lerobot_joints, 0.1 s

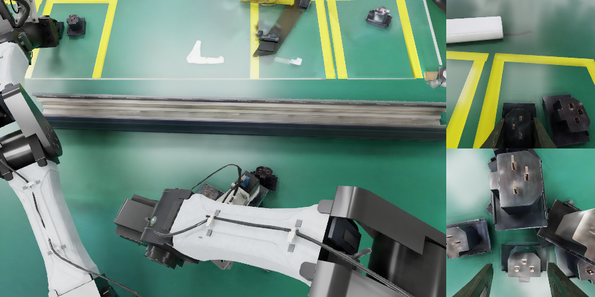R joints 71 110 72 -61 23 110, 162 42 36, 33 -24 -91, -60 -80 -1, 60. L joints 27 163 143 -16 22 13, 660 502 35, 85 1 -53, 4 -100 3, 30. Camera -5 1 699, 44 7 -89, 4 -100 -6
{"right_j1.pos": 71.2, "right_j2.pos": 109.5, "right_j3.pos": 72.5, "right_j4.pos": -60.5, "right_j5.pos": 23.2, "right_j6.pos": 109.8, "right_grip.pos": 65, "left_j1.pos": 27.3, "left_j2.pos": 162.8, "left_j3.pos": 143.5, "left_j4.pos": -15.8, "left_j5.pos": 22.1, "left_j6.pos": 13.0, "left_grip.pos": 32}

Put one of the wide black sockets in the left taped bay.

{"right_j1.pos": 70.5, "right_j2.pos": 109.5, "right_j3.pos": 70.7, "right_j4.pos": -59.6, "right_j5.pos": 24.2, "right_j6.pos": 108.7, "right_grip.pos": 21, "left_j1.pos": 27.7, "left_j2.pos": 164.4, "left_j3.pos": 144.2, "left_j4.pos": -16.0, "left_j5.pos": 22.4, "left_j6.pos": 13.4, "left_grip.pos": 46}
